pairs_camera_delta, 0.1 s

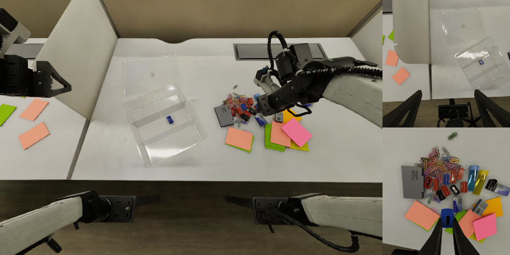R 258 -67 518, -4 15 99, 95 -31 8, 18. L -339 -95 328, 3 -5 100, 100 3 -3, 94. Camera 554, -1 -41 -91

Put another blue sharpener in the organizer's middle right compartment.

R: position x=-22 y=-4 z=-5 rotation rx=+0.3 ry=-0.7 rz=-0.2 grip=-13 | L: position x=+0 y=+0 z=+0
